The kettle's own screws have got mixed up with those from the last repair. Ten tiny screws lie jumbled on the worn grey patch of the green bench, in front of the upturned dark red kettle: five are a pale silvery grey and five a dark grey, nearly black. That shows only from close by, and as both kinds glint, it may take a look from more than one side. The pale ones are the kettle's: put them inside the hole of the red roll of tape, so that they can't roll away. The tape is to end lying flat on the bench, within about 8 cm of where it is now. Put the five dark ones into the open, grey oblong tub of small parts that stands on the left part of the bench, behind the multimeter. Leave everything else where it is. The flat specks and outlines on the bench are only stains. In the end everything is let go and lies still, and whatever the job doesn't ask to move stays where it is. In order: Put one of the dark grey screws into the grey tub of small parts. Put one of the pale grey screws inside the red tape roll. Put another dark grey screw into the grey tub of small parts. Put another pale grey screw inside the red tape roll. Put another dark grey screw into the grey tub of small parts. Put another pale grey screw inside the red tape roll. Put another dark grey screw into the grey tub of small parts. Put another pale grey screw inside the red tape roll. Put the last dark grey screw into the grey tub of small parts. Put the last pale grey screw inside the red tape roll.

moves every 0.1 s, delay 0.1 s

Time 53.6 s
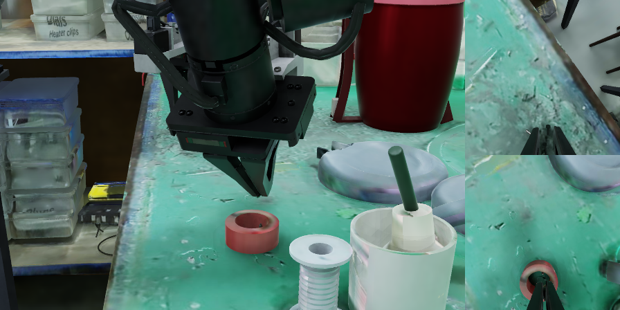C520 R507551370519590538592497462005 L485557431482591464413502549016

R495512499499501504500 L498510500
R495515499499501504500 L498513500501500503500
R495515499499501504500 L498514500501500503500
R495517499499501505500 L497514500501500503500
R494518499499501505500 L498511500
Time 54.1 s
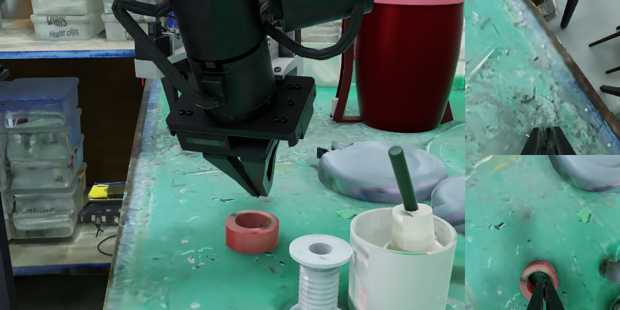C520 R507551370519590538592497462005 L485559431481591465413501549016

R494519499499501505500 L499507500
R494519499499501505500 L499508500
R494519499499501505500 L499508499
R494519499499501505500 L498508500
R494519499499501505500 L498508500
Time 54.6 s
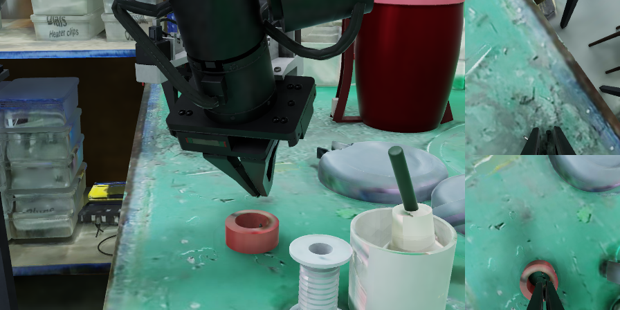C520 R507551370519591538592497462005 L485560431481591464413501549016

R494518499499500505500 L498508500
R495514499499500504500 L497508500
R496509499 L497508500
R497504499 L497507501
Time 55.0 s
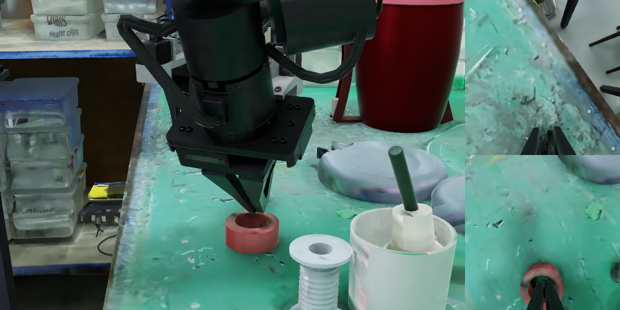C520 R506555370516591538592500462005 L485560431481591464413501549016

R498502499 L497506501
L498504501
L499502500
L499502500
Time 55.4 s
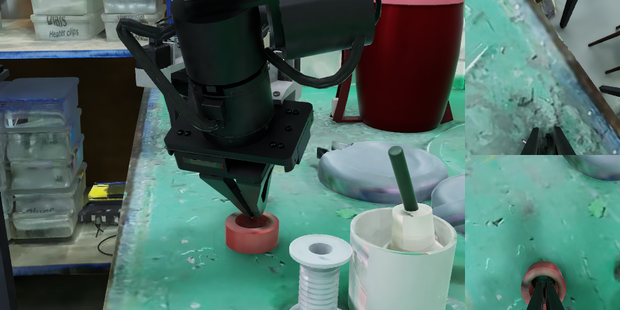C520 R506556369515592537592501462005 L485561431480591465413500549016

R499500500500500500514 L499501500501500502495
R500500500500500500511 L499500500501500502495
R500500500500500500506 L498500500501500502495
L497500501501500502495
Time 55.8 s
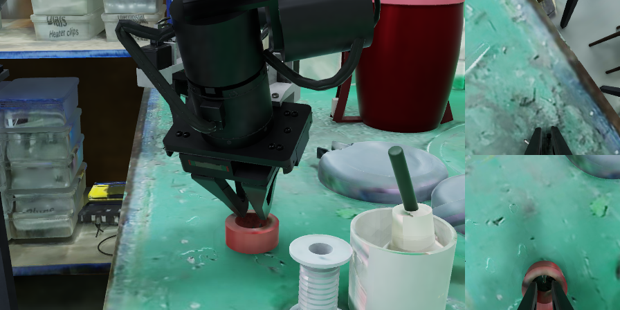C520 R506556369515592537592501462016 L485561431480591465413500549011

L497500501501500502495
L497500501501500502495
L497500502501500502495
L497500502
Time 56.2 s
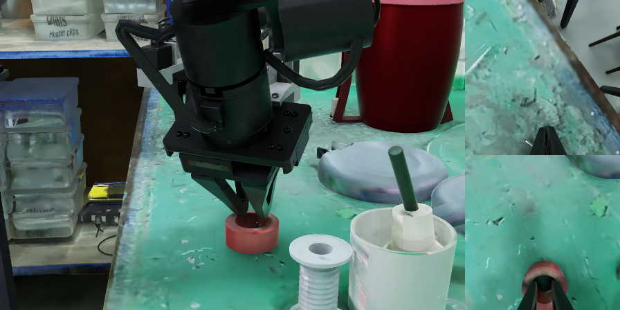C520 R506556369515592537592501462016 L485561431480591464413500549005

L497500502
L497500502501500501508
L497500501
L497500502
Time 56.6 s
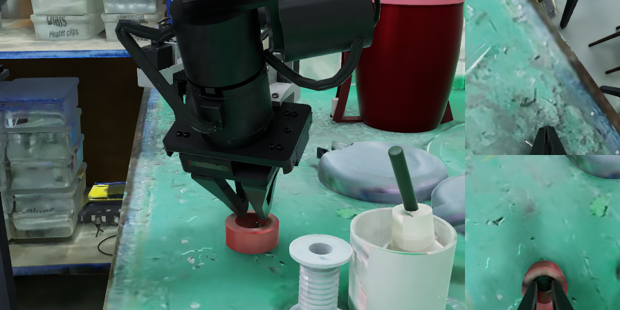C520 R506556369515592537592501462016 L485561431480591465413500549005

L497500502
L497500501
L497500501
L497500501
L497500501
L497501502
L497500501
R501493500 L498490501500500500500
R501487500 L499480500499500499500
R500477502500498500500 L500462500498500497500
R500468503500497499500 L505443497496500493500
R498463510499494499500 L515428499494496490500
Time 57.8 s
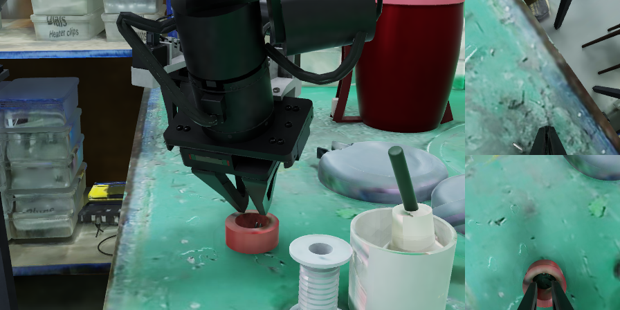C520 R506554369514592537592501462016 L482561432475591467413494549005

R496470510499494499500 L520431497492495488500
R494468514499492499500 L522425502492492487500
R491472523499489499500 L525433513492487488500
R490473531499487498500 L533439524491481488500
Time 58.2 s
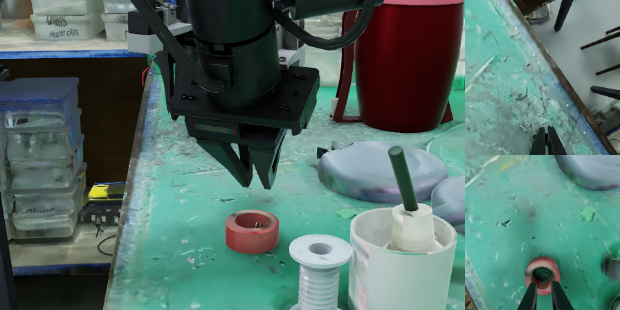C520 R506548370513592537594502465016 L482550432478591466412496547005

R490478528499489498500 L533447524492482489500
R489484528499489499500 L535456528491480489500
R491485527499490498500 L537464527491479488500
R494485524499491497500 L533468521491482488500
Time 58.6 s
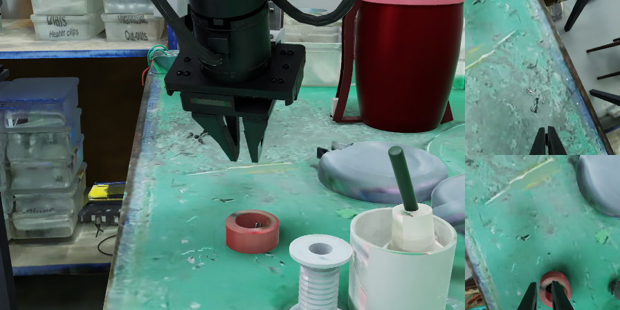C520 R504546378508592537597502474016 L487543442484591463405496531005

R494488527499490497500 L540464522490481485500
R493489529499489497500 L545461524489479484500
R495490525499491497500 L541461520490482484500
R494492527499490498500 L543461523490480483500
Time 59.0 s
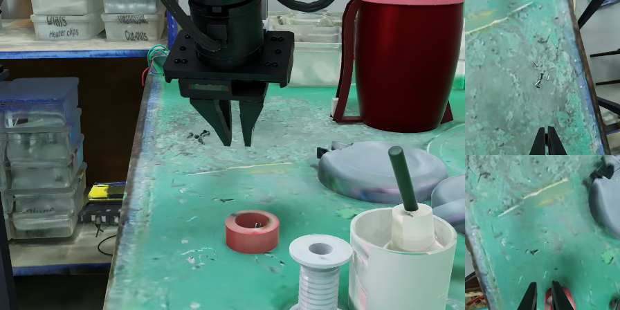C520 R502545386507593537598500482016 L491544452491591460401496513005

R493494529498489499500 L544461526490479483500
R494495525499491499500 L541461521490482484500
R492500527498490500500 L545460525491480483500
R490503527498490501500 L546459528491479483500
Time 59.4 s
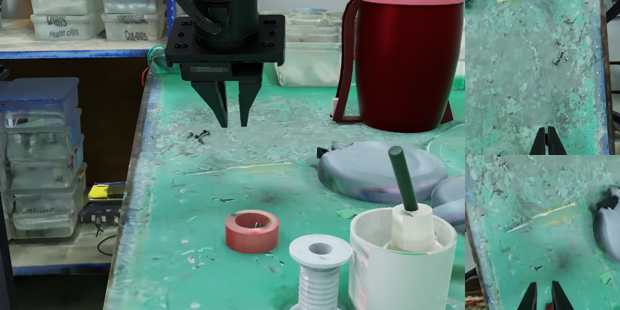C520 R501543394506593537600498490016 L497543462500591458400497494005

R492502524498491500500 L541459523492482483500
R491501526498490500500 L543458527492481483500
R491500528498489500500 L545457530492479483500
R493500524499490500500 L541458526493482483500
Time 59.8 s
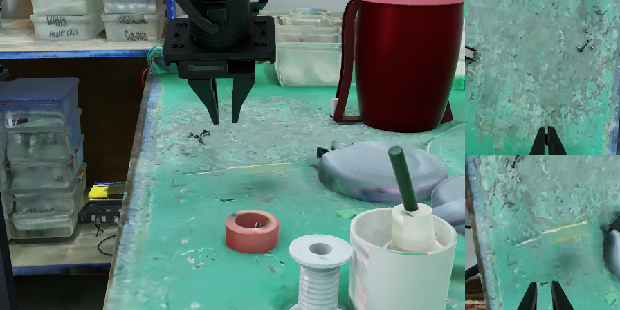C520 R499544401503593536600498498016 L502542471508590457403497476005

R491501526498490500500 L544457530493480483500
R489502527498489501500 L545457532494479483500
R491501524498491500500 L543457528495482483500
R490501527498490500500 L546456532495480483500
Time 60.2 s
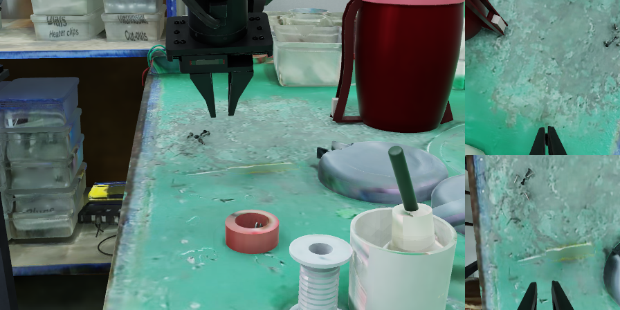C520 R498545409500593535600497507016 L507542480515589458409496458005

R489502527498490501500 L550455536496479482500
R492501524498491501500 L548458532497481482500
R490502525498490501500 L549464537497480484500
R487502526498489501500 L549470540498478486500
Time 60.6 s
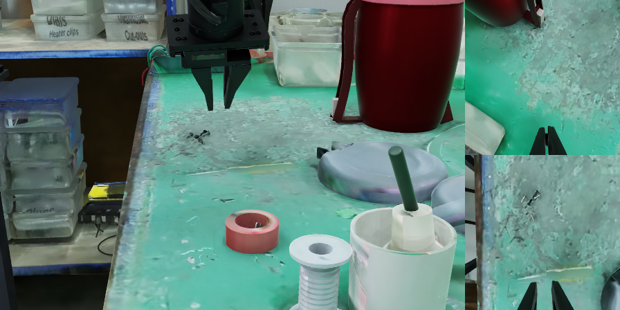C520 R497545417498594535599496515016 L512537488525588459418497443005

R488501522498490501500 L546473536499481486500
R487503525498490501500 L545479541499479488500
R487505526497489501500 L546480544500477489500
R489505522497491501500 L545479540500480488500
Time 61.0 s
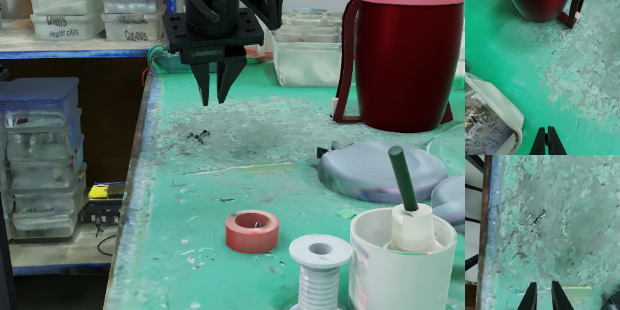C520 R495546424496594534597496523016 L519536497532587463429496429005

R488510522497490501500 L544479544500479489500
R487513519497491502500 L541480544500478490500
R489513517498492501500 L539480541501480490500
R490515513498493501500 L533484538501481491500
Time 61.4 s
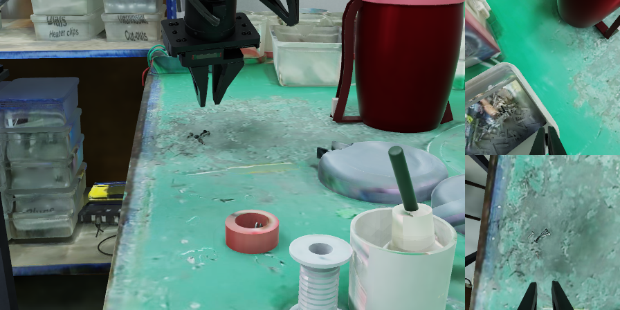C520 R493549431494594532595496530016 L527535507540586468443496418005

R491514510498494501500 L529486534501483492500
R494513508499494500500 L528487531502485491500
R496513508499495500500 L528486529502487491500
R497510508499495499500 L525484527502489490500
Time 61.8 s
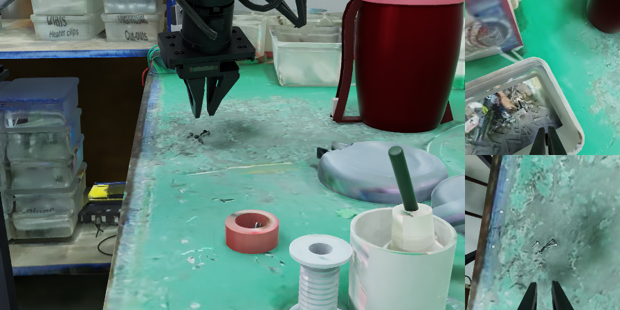C520 R491553432491595530594498534016 L531537513542587473455494411005

R497509508500496499500 L524484524502490490500
R498507509500496498500 L520486522503491490500
R499506508501497498500 L521487520503491490500
R499508508501497498500 L522490520503491489500
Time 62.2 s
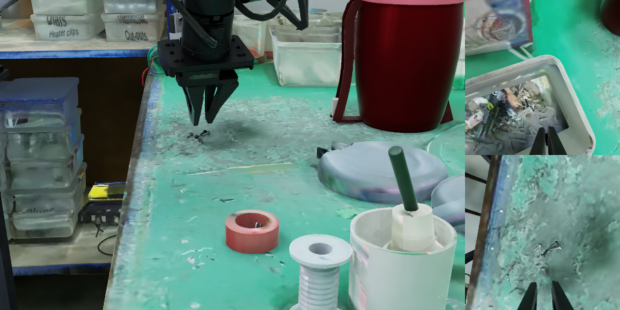C520 R491555433490595529594499535016 L532539515542587475461493408005

R498510508501497499500 L524490520503491488500
R497510507500497499500 L524486519503492487500
R496509506500497499500 L527476519504494485500
R496509506500497500500 L528470518504495484500
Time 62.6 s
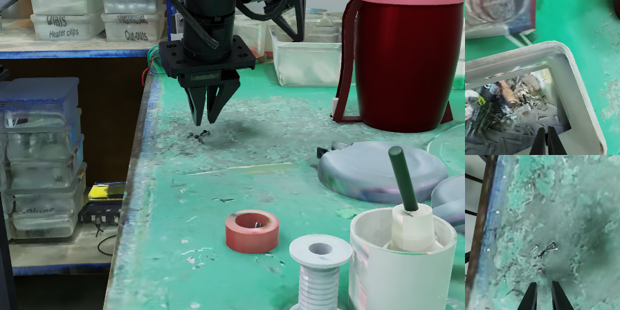C520 R492555433491595530594498535016 L530544516539589476465490407005

R496508506500497500500 L527469518505496484500
R496506506500497500500 L527469518505496484500
R496506506500497500500 L527469518504496484500
R497505506 L526469516504497484500
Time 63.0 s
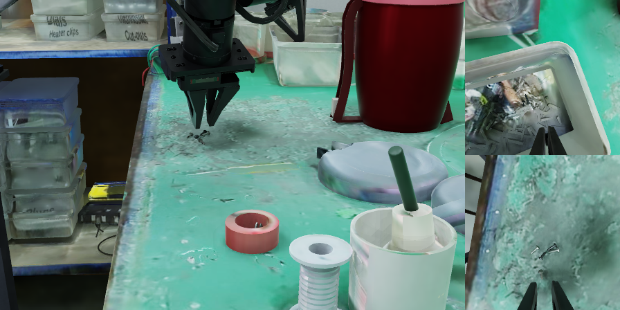C520 R491556433491595530593498536016 L531544517540589477467491406005

R498503504 L523472512503498486500
R500501502 L517478507503499489500
R502499501 L512482502502500492500
R502499500 L507486499501500494500
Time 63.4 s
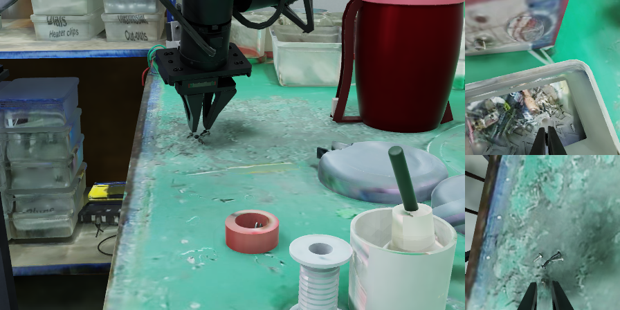C520 R490558435490595529593498538016 L536540521548585481469497405005

L504489498500501496500
L501490498
L498494497
L497498497
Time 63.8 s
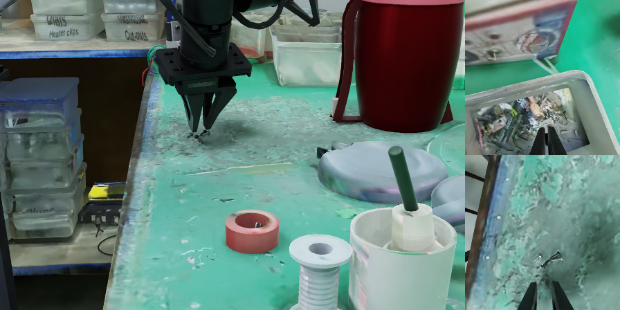C520 R490558435490595529593498538016 L538537521552583482469499405005

L497502497
L497505498
R501498500 L498507498
R501498500 L498505498
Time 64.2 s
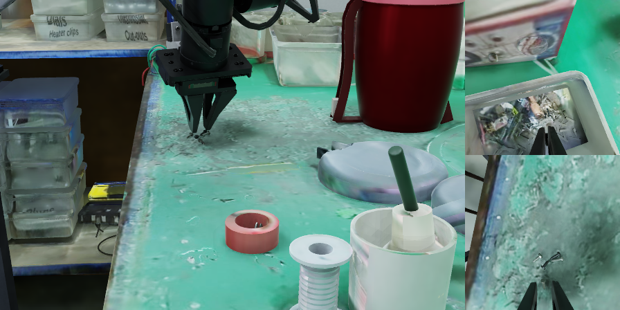C520 R490558435490595529593498538016 L538536521553583482469500405005

L499504498
L499503498
L500501498
hold
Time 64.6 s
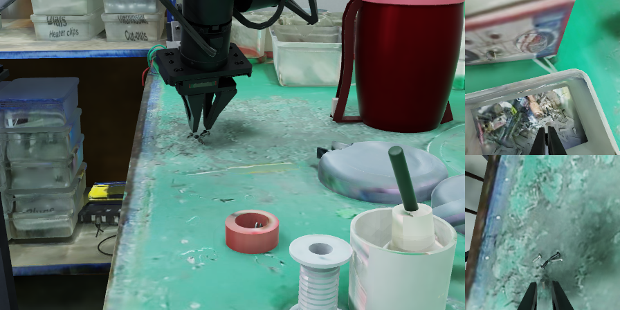C520 R490558435490595529593498538016 L537537521552583482469499405005

hold
R500503499 L500509499
R499507498499501501500 L500517500
R499510497 L500523500
R497512497498500503500 L502519500
R496513496498500503500 L505510500501500497500
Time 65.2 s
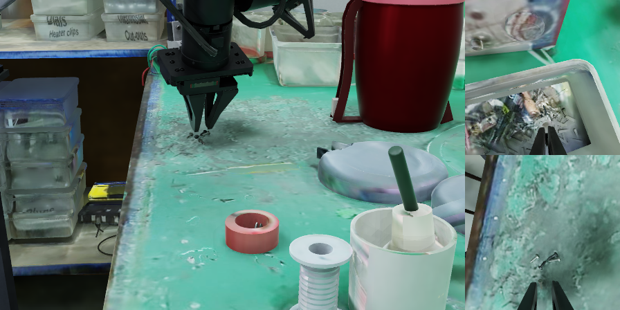C520 R491558435491595530593497538016 L536544521549585481469497405005

R496513497498500503500 L507502501501500496500
R496510497498500503500 L506501501501500496500
R496508497 L505501501501500497500
R496508497 L503505501
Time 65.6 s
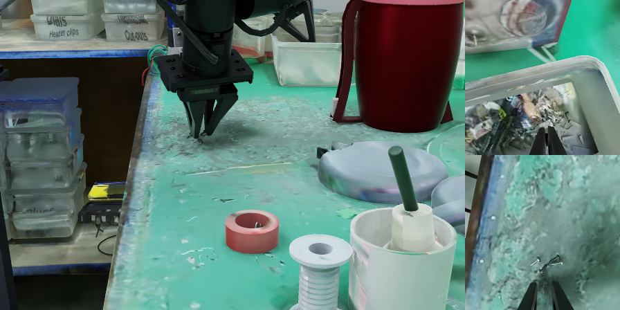C520 R491560435489595529593499538016 L536548521550585481469497405005

R497507498 L503504501
R497506498 L502503501
R497507498 L502503501
R497507498 L503502501
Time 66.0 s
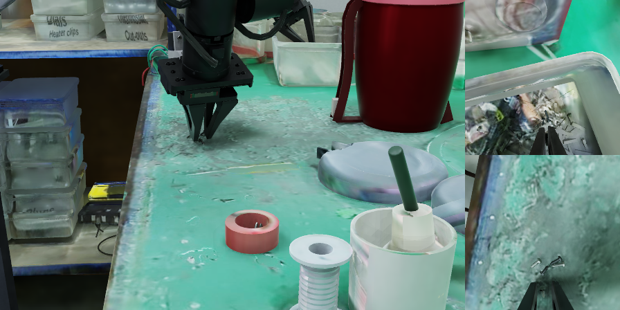C520 R490561435489595528593499538016 L536550521550584481468497405005

R497506498 L502501501
R497506498
R497506498
R497506498 L502498500
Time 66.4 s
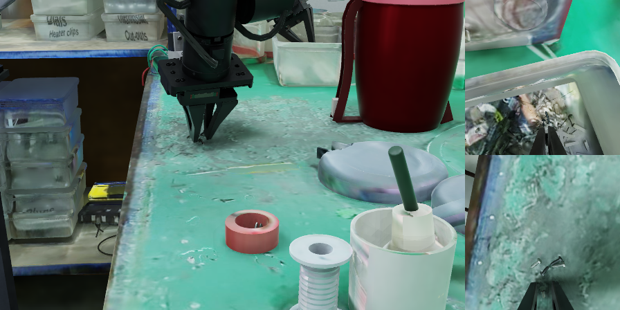C520 R490561435489595528593500538016 L537550521550584481468498405005

R497506498 L502498500
R497506498 L501498501
R497506498 L501498501
R497506498 L500498501
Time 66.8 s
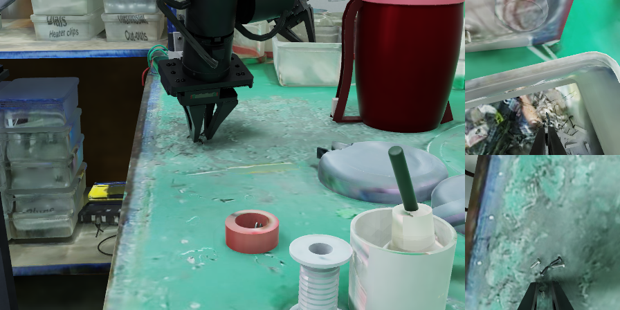C520 R490561435489595528593499538016 L537551521551584481468498405005

R497505498 L501497501
R498503499 L500498501
R498503499 L500498500
R498503499 L500497500
R498503499 L500498501
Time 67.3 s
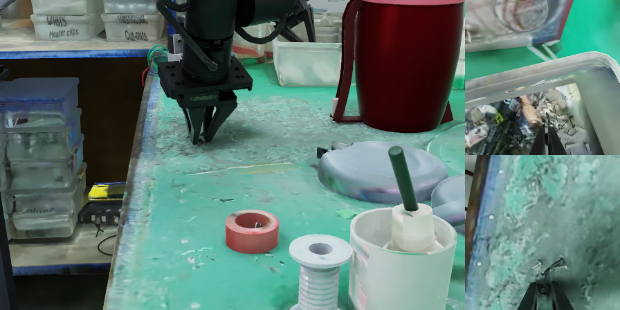C520 R490562435488595528593500538016 L537550521551584481468498405005

R498503499
R498503499
R498503499
R498502499499500501495 L500501500500500500514
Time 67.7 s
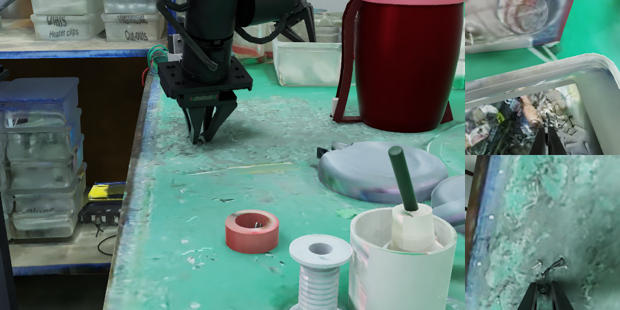C520 R490562435488595528593500538016 L537550521551584481468498405005

R498501499499500501495 L500501500500500500513
R499501499499500501495 L500501500500500500508
R499501499499500501495
R500501499499500501495
